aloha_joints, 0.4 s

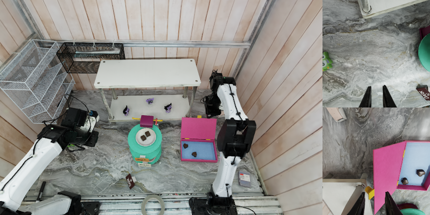R joints -4 118 115 -82 -1 90, 410 -331 170, 8 1 -100, -99 6 -8, 30. L joints -14 67 60 -57 0 1, 268 236 187, 43 -11 -90, -26 -97 0, 15. Camera -118 -57 882, 63 -2 -78, -2 -100 1
[-0.245, 1.168, 1.050, -0.986, -0.002, 0.009, 0.17, -0.068, 2.054, 2.010, -1.434, -0.013, 1.566, 0.32]

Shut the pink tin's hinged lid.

[-0.245, 1.168, 1.050, -0.986, -0.002, 0.009, 0.16, -0.075, 2.054, 2.003, -1.436, -0.002, 1.565, 0.32]
